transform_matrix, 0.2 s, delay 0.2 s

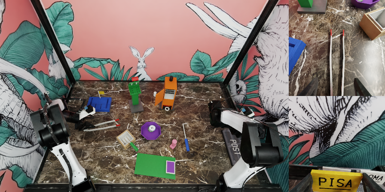R 285 -472 164, 0 -98 -22, -99 -2 10, 80. L 353 352 70, 17 -71 -68, -97 -26 3, 59. Camera -129 65 887, 64 -1 -77, 0 -100 2
right matrix: 0.101 -0.995 -0.003 0.285 -0.221 -0.019 -0.975 -0.472 0.970 0.099 -0.222 0.164; gripper: 0.080
left matrix: 0.195 -0.966 0.171 0.353 -0.652 -0.258 -0.713 0.352 0.733 0.027 -0.680 0.070; gripper: 0.059

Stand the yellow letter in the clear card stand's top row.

right matrix: 0.094 -0.995 -0.032 0.279 -0.163 0.016 -0.987 -0.498 0.982 0.098 -0.160 0.164; gripper: 0.070
left matrix: 0.194 -0.966 0.172 0.353 -0.652 -0.258 -0.713 0.352 0.733 0.026 -0.680 0.070; gripper: 0.060
